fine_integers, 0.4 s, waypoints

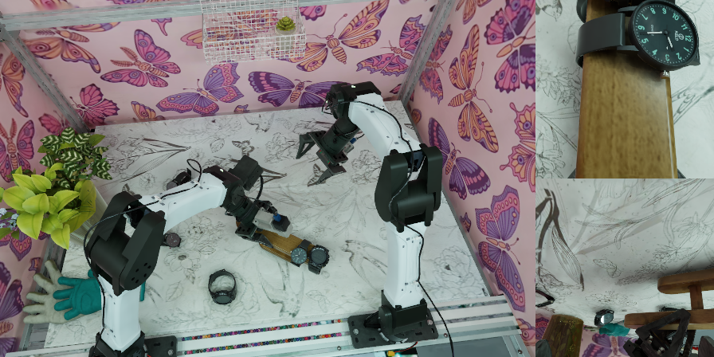R 389 -164 146, -14 52 -84, -89 -44 -13, 89. L 237 -49 72, -35 -57 -74, -83 56 -4, 49. Camera -87 -17 865, 54 -4 -84, -10 -99 -2
38888,-16356,14590,-23100,13707,5627,8867,23673,-4887,7245,11445,-21858,4871,4878

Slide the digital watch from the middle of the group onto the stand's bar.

38882,-16361,14564,-23097,13718,5628,8946,22921,-4393,6772,11536,-21711,4352,8458
